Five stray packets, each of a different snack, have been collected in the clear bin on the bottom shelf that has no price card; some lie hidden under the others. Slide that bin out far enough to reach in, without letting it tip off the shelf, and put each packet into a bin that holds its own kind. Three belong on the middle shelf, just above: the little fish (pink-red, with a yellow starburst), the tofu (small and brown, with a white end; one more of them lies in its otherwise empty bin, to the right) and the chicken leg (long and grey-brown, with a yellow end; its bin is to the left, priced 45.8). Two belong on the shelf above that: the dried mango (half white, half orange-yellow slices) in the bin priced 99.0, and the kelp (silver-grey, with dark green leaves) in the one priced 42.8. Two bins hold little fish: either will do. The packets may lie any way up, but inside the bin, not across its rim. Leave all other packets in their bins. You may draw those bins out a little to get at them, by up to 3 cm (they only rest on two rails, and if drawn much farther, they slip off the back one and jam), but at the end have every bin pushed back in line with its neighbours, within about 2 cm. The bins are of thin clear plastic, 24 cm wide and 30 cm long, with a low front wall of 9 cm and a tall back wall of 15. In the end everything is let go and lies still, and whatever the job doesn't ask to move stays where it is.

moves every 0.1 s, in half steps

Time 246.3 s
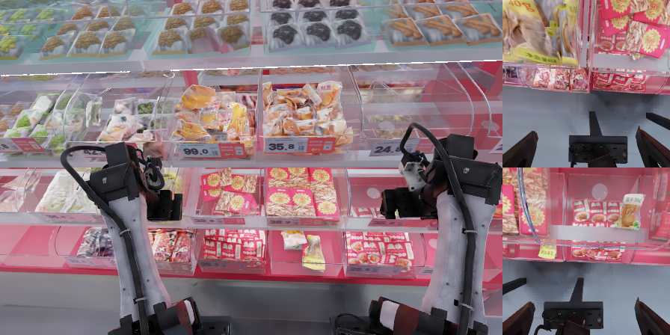C542 R582634351501589546600500498092 L434633356499588547600501501092

L520518499502510504500
L540534497506520506500
L572564499511536511500
L594582501513546515500
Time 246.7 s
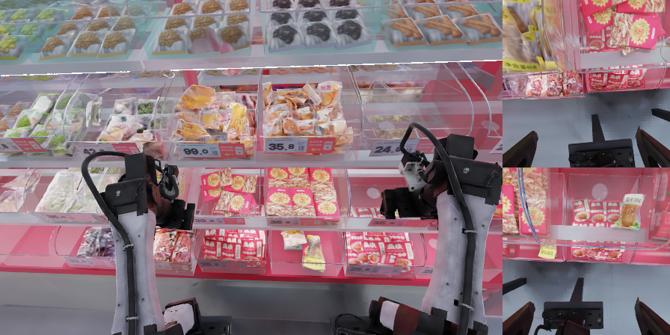C542 R582634351501589546600500498092 L443642356504587550598505483092

L610600498509554517500
L614604498505554520500
L618610498500554524500
L620614499494554528500
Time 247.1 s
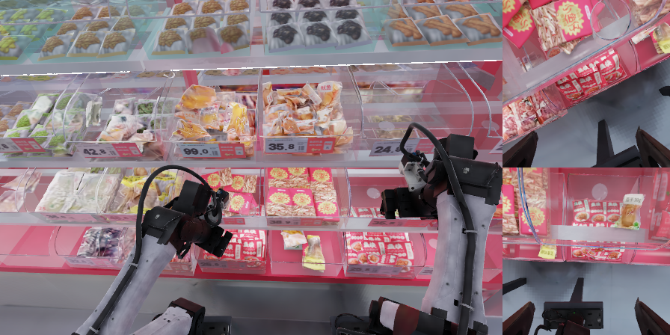C542 R582634351501589546600500498092 L466660355516586548583515446092

L616606500496552528492
L616598500496552528492
L616588500498554526475
L622584499500558524478
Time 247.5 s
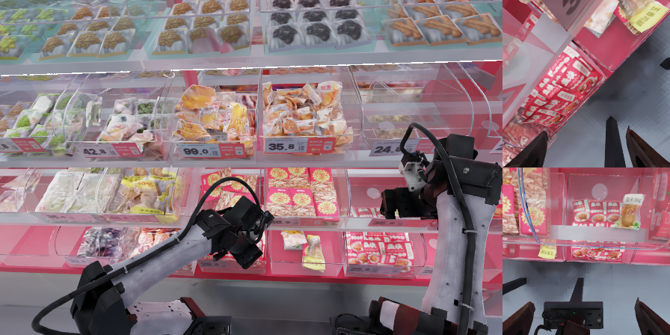C542 R582634351501589546600500498092 L488678355518591539559522422068

L631580503502562522469
L639576504502568522478
L637574506502568522487
L647562514503570518500
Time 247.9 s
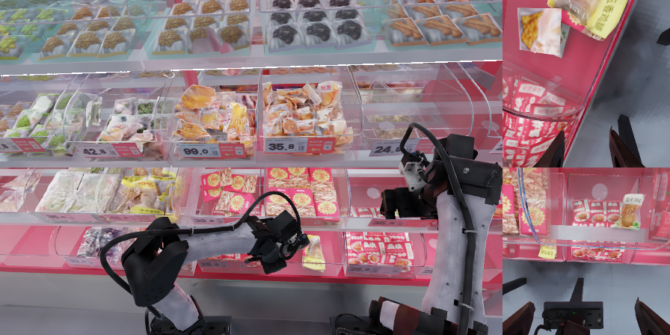C542 R582634351501589546600500498092 L508696356515594530527525407039

L634540517505562510500
L617530514502554506500
L589508510502542502500
L575494507504534496500
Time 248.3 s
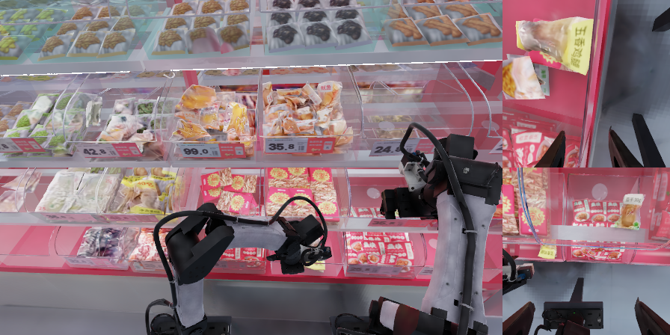C542 R582634351501589546600500498092 L521704357514596525502525403038

L559486506504524494500
L550486504504518494500
L544488505503514492500
L538486503501510492500
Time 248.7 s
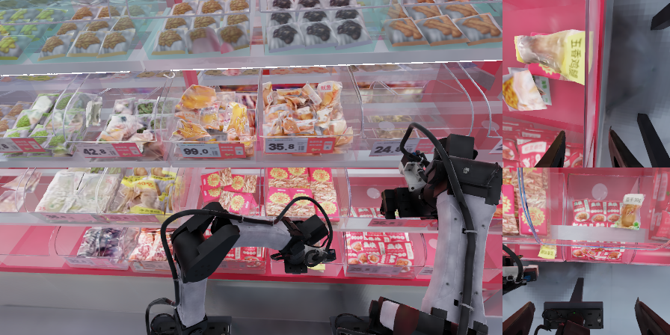C542 R582634351501589546600500498092 L524704357515596525496526403038

L536484503501508492500
L534484502501508492500
L532484502501508492500
L532484502501508492500
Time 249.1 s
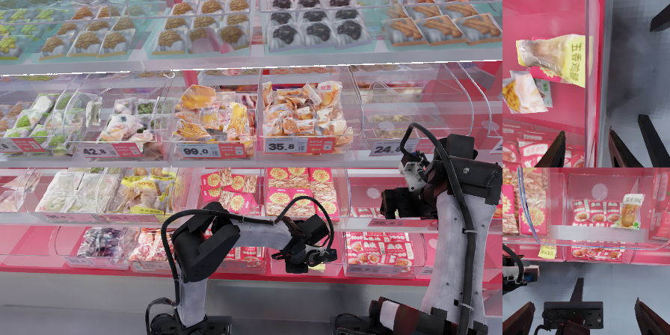C542 R582634351501589546600500498092 L525704358516595525495526404038

L526486502502506494500
L518492501
L508498501
hold
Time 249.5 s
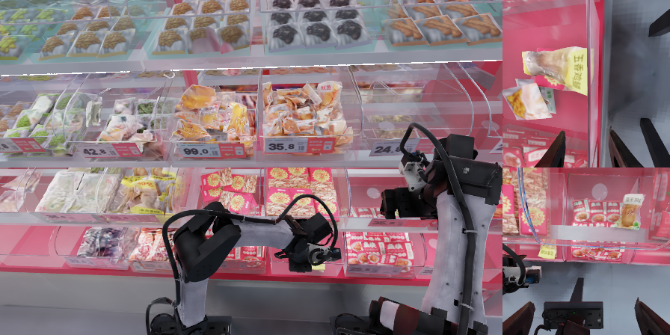C542 R582634351501589546600500498092 L528703358519595525493526404038

hold
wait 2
L492524507500498502500
L483548509498496504500
L475568510496496506500
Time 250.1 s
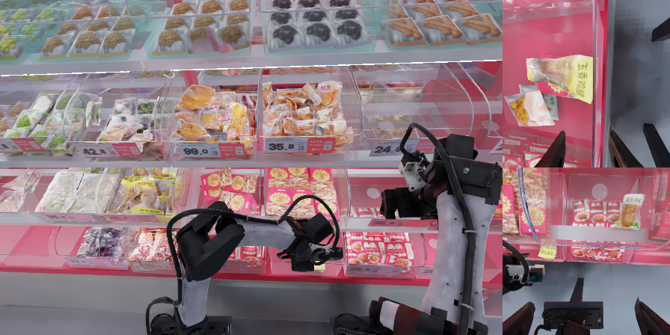C542 R582634351501589546600500498092 L531705359522594526494528404038

L466582504495498510500
L460576501493496511500
L460564497493496511500
L472542496497498508500
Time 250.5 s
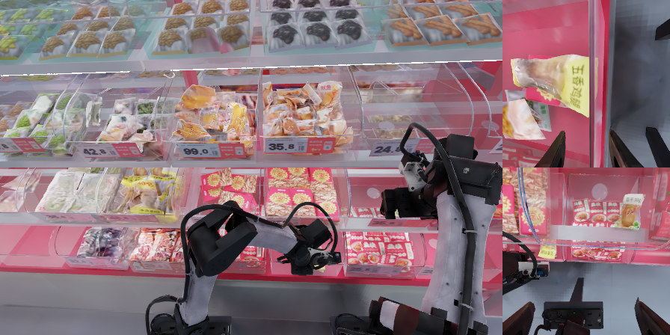C542 R582634351501589546600500498092 L531713360521594526494528404038

L482528495498500506500
L479522493496500506500
L475520494496498506500
L476518496496498506500
L476518496496498506500
L480502473490498503491
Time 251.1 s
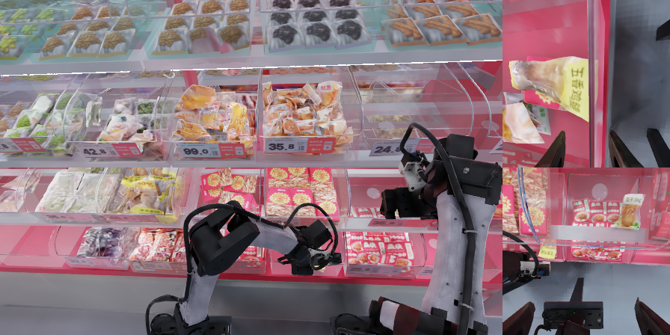C542 R582634351501589546600500498092 L531714361522594526493528404036

L482484451486498499491
L481480427480498499491
L487474409476498498495
L491476398478496496500
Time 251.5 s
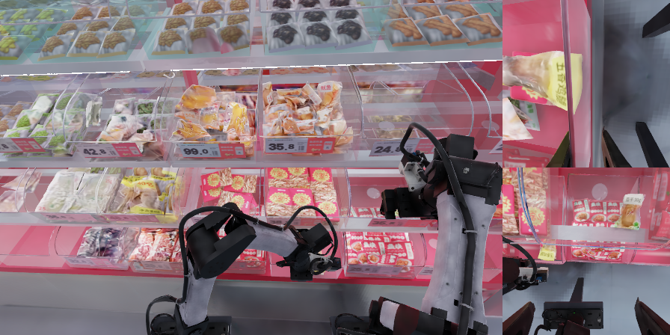C542 R582634351501589546600500498092 L529713353519596520493521403026

L494480386475498494500
L493484380478500496500
L492486382478498496500
L489488399482498495500
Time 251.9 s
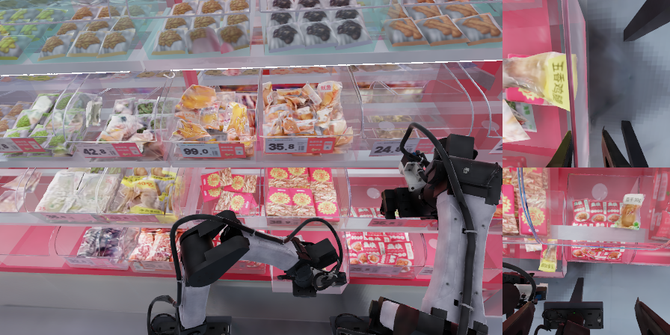C542 R582634351501589546600500498092 L530711340520597514492516402025

L486490413482498497500
L479504431482498503500
L476516442484498507500
L476516452484500505500
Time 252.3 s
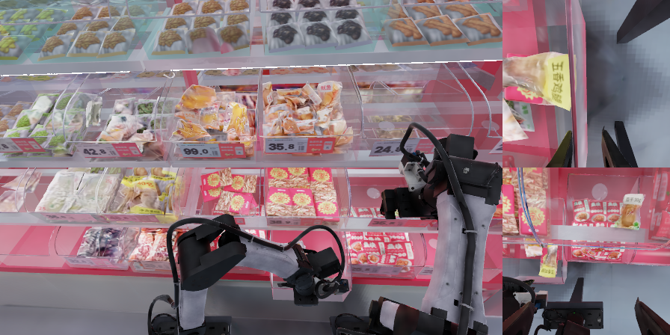C542 R582634351501589546600500498092 L530711335521597513494515401025

L475516454484500505500
L475516454484502505500
L475516454484502507500
L473516454484502507500
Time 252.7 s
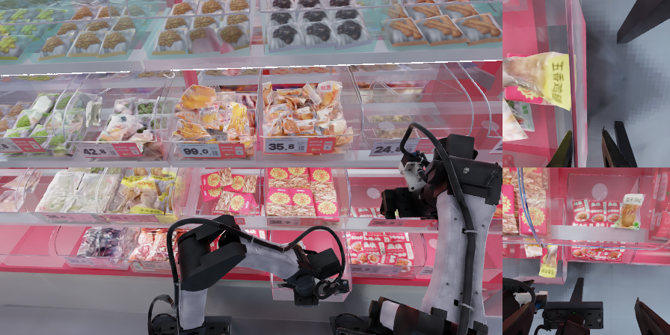C542 R582634351501589546600500498092 L530711334520597514494515401025

L475516456484502505500
L479512461484502503500
L486506475488500503500
L493500488494498500500
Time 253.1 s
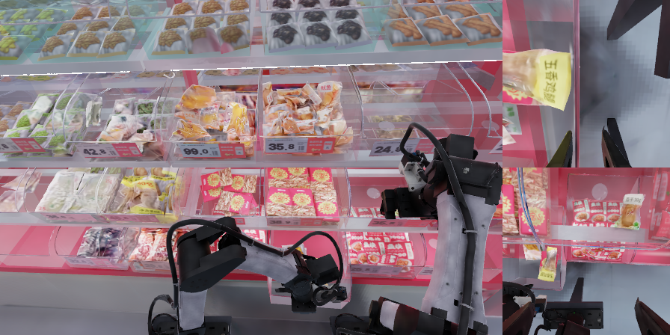C542 R582634351501589546600500498092 L528713329519598508493509401025

L496498496
L498496498
hold
hold
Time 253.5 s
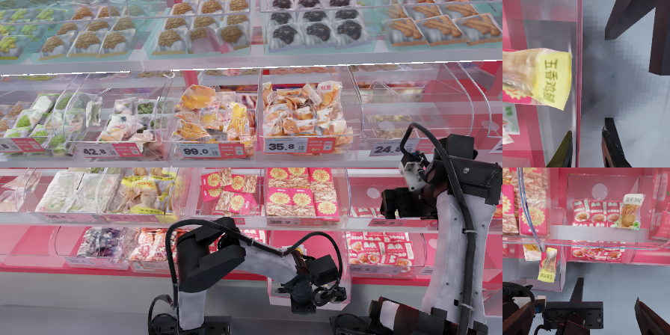C542 R582634351501589546600500498092 L527713329519598506494508400025

hold
L500498504
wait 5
L500500504500500500515
L500500502500500500515
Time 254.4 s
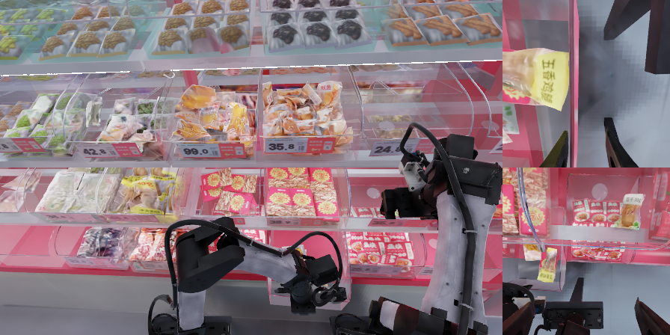C542 R582634351501589546600500498092 L527713328519598506494507400037

L500500506502500500507
L500502506
L500502506
L498502504
L512468523504494496500
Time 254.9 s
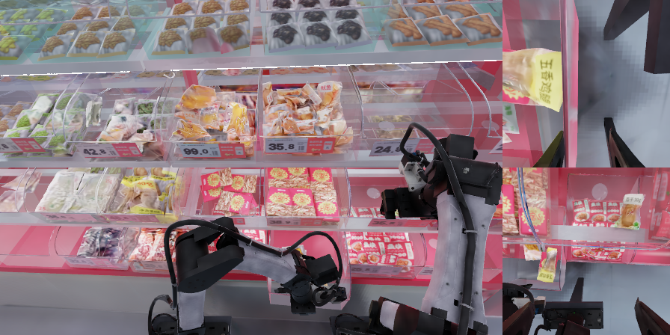C542 R582634351501589546600500498092 L527713328519598506494507400040

L525432542507490489500
L530400534511474481500
L540374521516460471500
L538382527522440466500
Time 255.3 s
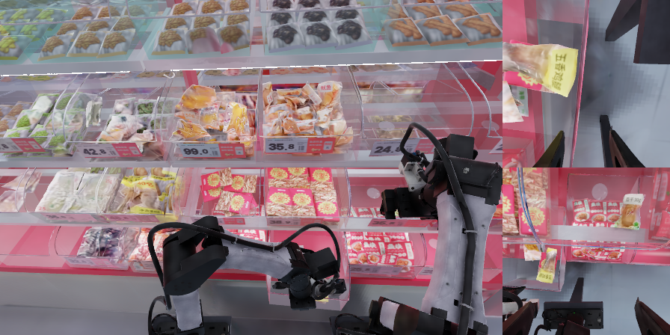C542 R582634351501589546600500498092 L526702328520598508504508400040

L530404532526426468500
L518450553526412474500
L511478567529406478500
L510494582532402474510
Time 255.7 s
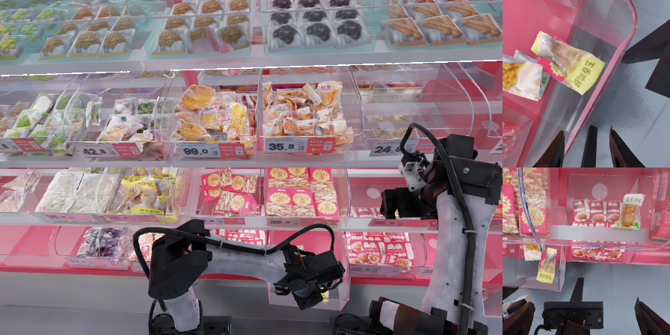C542 R582634351501589546600500498092 L528696332524594526541514410043

L508506586532400474510
L504516588532398474524
L504516590534398472519
L504516590538400469528
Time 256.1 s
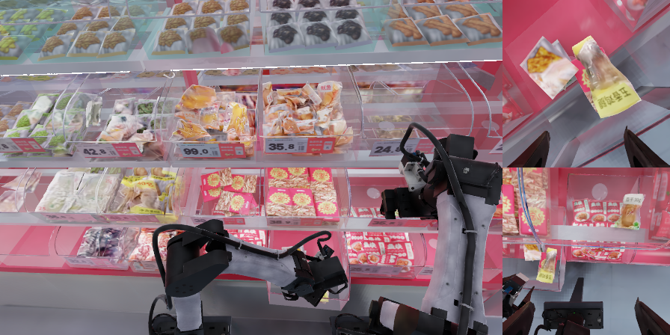C542 R582634351501589546600500498092 L528702341515587546578518441074

L504512590540402465521
L510510587541404461512
L514506587543408459500
L508506578542420465500
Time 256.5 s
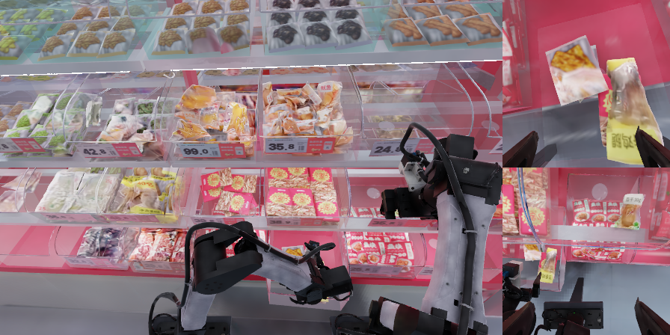C542 R582634351501589546600500498092 L527709349500579561597514481091

L499506570538430469500
L498498560532446476500
L502492554529458480500
L509484545525470484500
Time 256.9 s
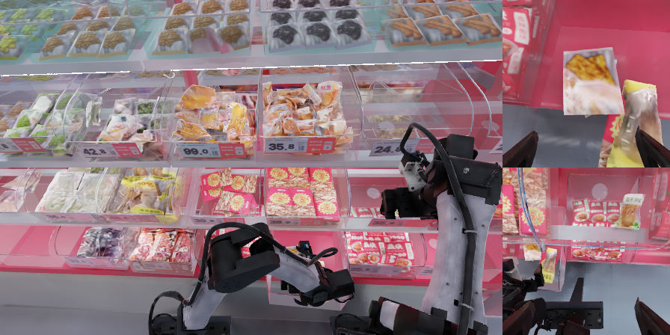C542 R582634351501589546600500498092 L525713353491574567600507506091

L511484541521476488500
L513482539519484491500
L513482537518488493500
L512482533516492495500
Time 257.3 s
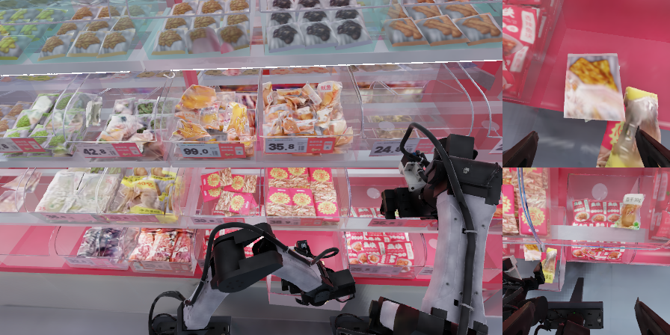C542 R582634351501589546600500498092 L525713354489572568599504511091

L512482533516492497500
L512484533516494497500
L512484531516494497500
L508486526512494499500
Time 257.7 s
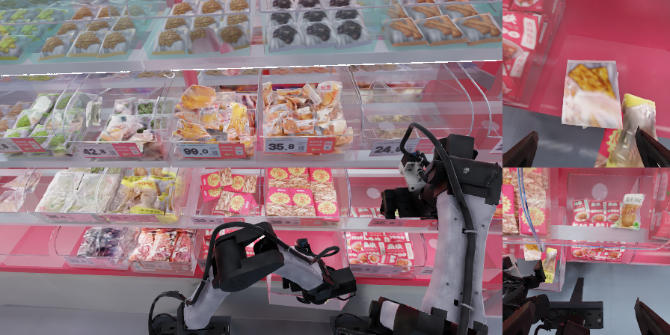C542 R582634351501589546600500498092 L526712356488570571599503514091

L507488518508496497500
L505494510
hold
hold
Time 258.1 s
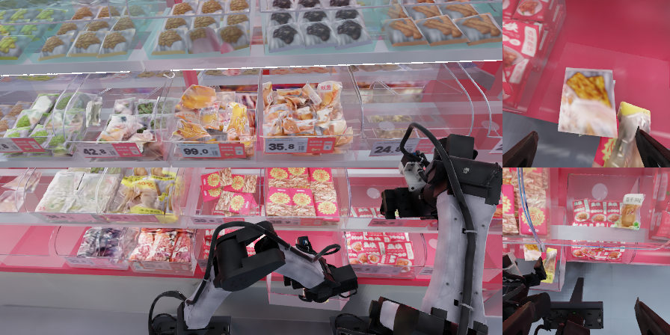C542 R582634351501589546600500498092 L526710358488568573599502515091

hold
hold
L491516511502506504500
L484532523506510506500
L478540530507512512500
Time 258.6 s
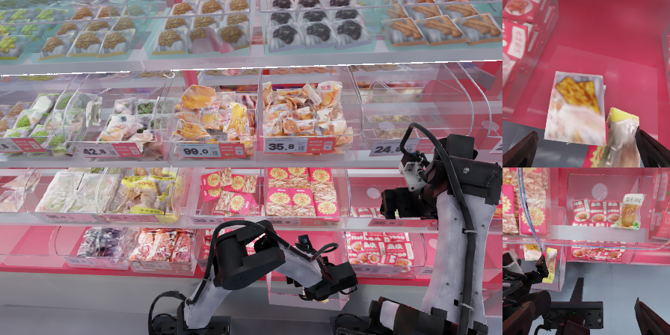C542 R582634351501589546600500498092 L529712361493566575599494514091

L474544528505512518500
L477538522503510518500
L477536514499510518500
L475534510497508516500
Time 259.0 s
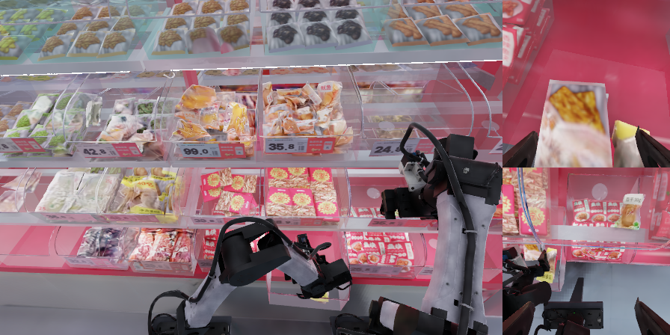C542 R582634351501589546600500498092 L528716366494564577599496511091

L474534506497506514500
L476530502497506514500
L478528498497506512500
L480522495497504512500
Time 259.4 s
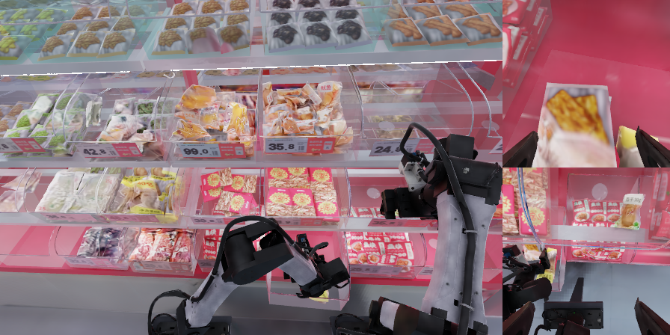C542 R582634351501589546600500498092 L528718368494563577599497510091

L477520494497504510500
L479518493497504510500
L479516493497504510500
L479516493497502510495
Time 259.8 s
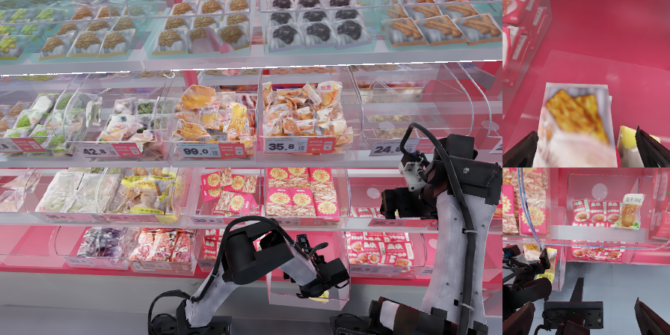C542 R582634351501589546600500498092 L528719368494563577599498510090

L479516493497502510495
L482514495497502508494
L486512497496502506494
L494506498498502502494
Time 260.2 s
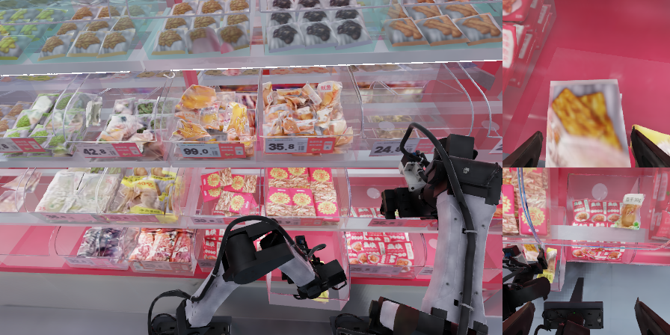C542 R582634351501589546600500498092 L525720367492564577600502509081

L500502498498502500494
L504502498498500498494
L504500498498500498494
L506500498500500498494
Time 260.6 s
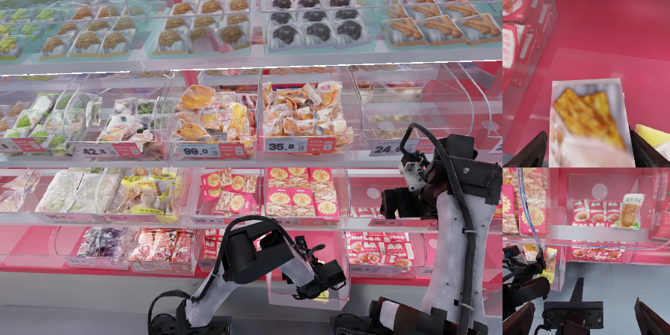C542 R582634351501589546600500498092 L525721367491564577600503509073

L506500498500500498494
L506500498500500498494
L506500498500500498494
L504500498500500498494
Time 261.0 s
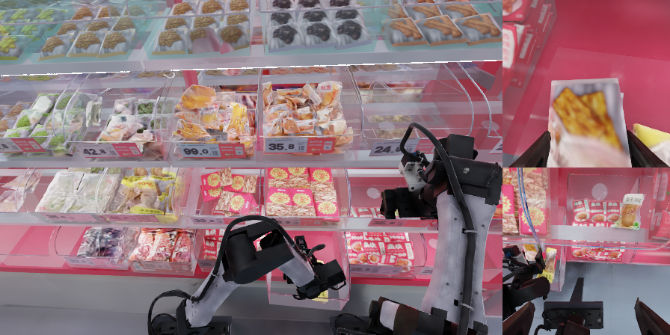C542 R582634351501589546600500498092 L525721367491564577600502509066

L504500500500500498494
L504500500500500498494
L502500500498500498494
L502500500498500500494
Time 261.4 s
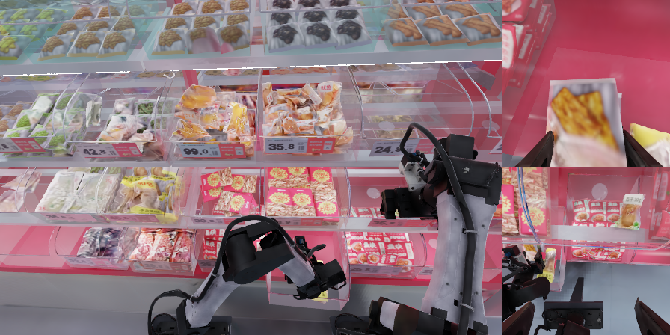C542 R582634351501589546600500498092 L525720367492564577600502509060

L502500498498500500494
L502500498498500498494
L502500500500500498494
L500502498498500500494
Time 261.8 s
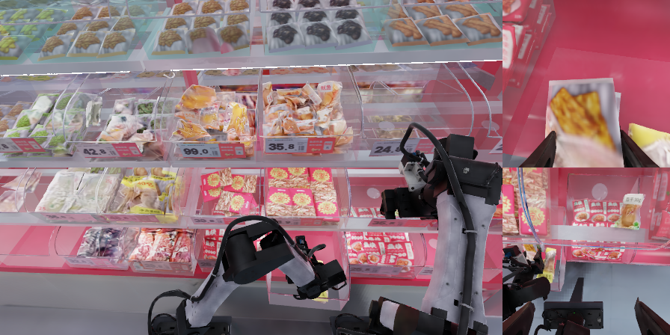C542 R582634351501589546600500498092 L525720367492563577600502509055

L500502498498500500494
L502502500498500498494
L502502500500500498494
L500502500498500500495
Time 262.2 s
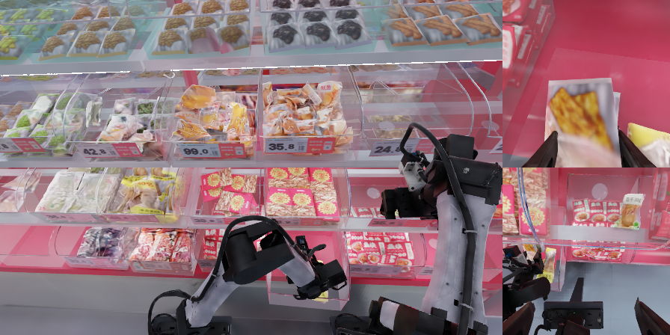C542 R582634351501589546600500498092 L525720367492563577600502509052

L498502498498500500507
L511470485500502494500
L522440472501502490500
L515438463500502494500
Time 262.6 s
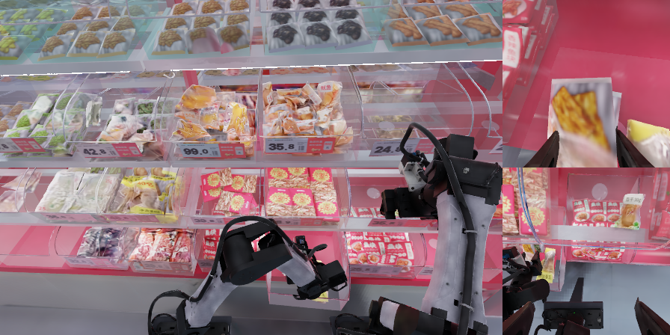C542 R582634351501589546600500498092 L524718365490565575600505509050

L517444459502502494507
L522444470505500492500
L525440482509500487507
L526440498511498483500
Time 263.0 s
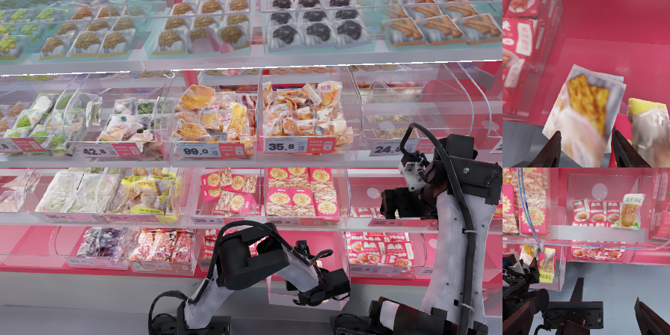C542 R582634351501589546600500498092 L523716359489567573599508508046

L500500500500500500507
L500500500500500500500
L500498500502500502507
L500492504
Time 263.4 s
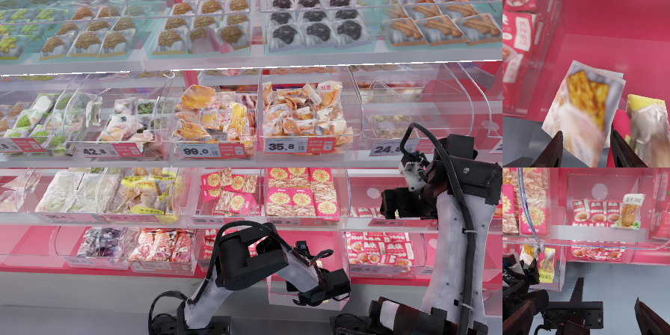C542 R582634351501589546600500498092 L523717358489569572599507508043

L500490506506500500507
L502488506506500500500
L500488506506500502507
L503488508506500500500
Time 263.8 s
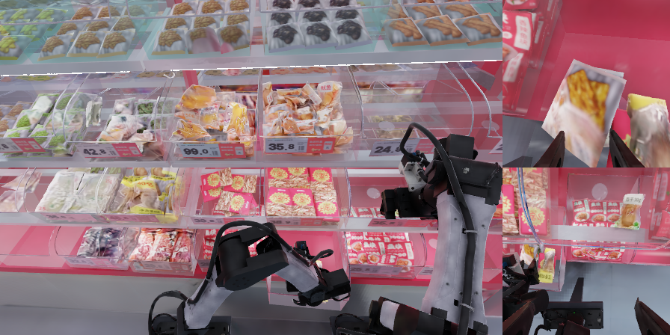C542 R582634351501589546600500498092 L523717358489569571599507508039

L503488508506500500507
L503488508506500500500
L502490506506500500507
L502490506
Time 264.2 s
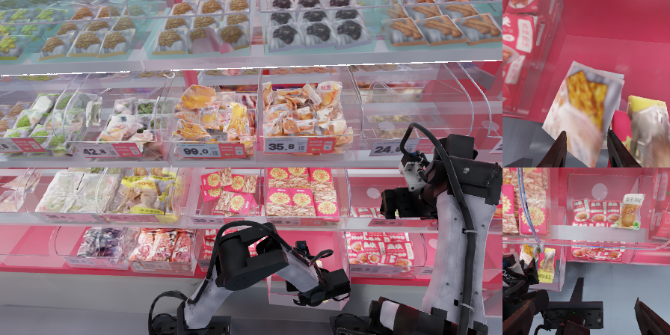C542 R582634351501589546600500498092 L523716358488568572599508509036

L502492504504500500507
L502494502
L504496502502500498507
L504496500
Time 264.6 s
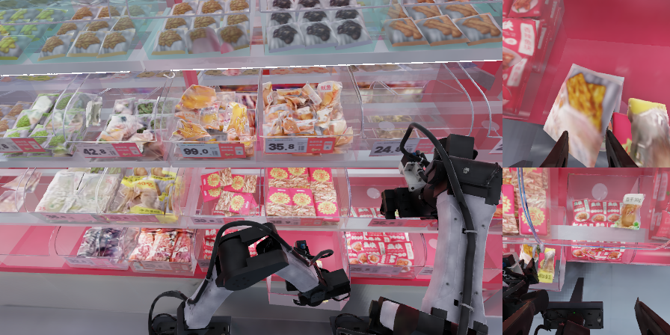C542 R582634351501589546600500498092 L523716359488567573599508509032

L502498500500502500507
hold
L502498500500502500507
hold
